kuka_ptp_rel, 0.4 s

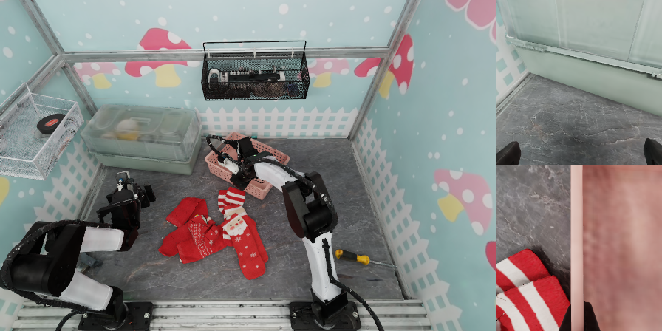R joints 27 124 95 -33 -8 -29, 454 -40 71, 34 34 -88, 83 -55 11, 5. L joints -7 89 21 50 -24 -6, 387 333 118, 90 31 -29, 32 -95 -2, 94. Camera -120 -78 881, 62 0 -78, 0 -100 0

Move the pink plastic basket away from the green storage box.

R: PTP_REL {A1 -0.07, A2 0.14, A3 0.19, A4 -0.30, A5 -0.14, A6 -0.02}
R: GRIP(0.0)
